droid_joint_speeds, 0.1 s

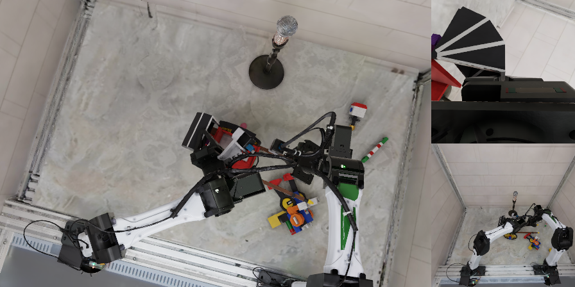R joints 5 105 90 -65 -28 -71, 370 -187 155, 9 48 -87, -98 18 0, 10. L joints -55 118 108 -71 -69 -13, 368 50 247, 80 47 -36, 9 49 86, 4. Camera 236 -15 1139, 13 3 -99, 24 -97 0

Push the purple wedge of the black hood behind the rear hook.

[0.00, 0.00, 0.00, 0.00, 0.00, 0.00, 1.00, 0.00, 0.00, 0.02, -0.02, 0.00, -0.01, 1.00]
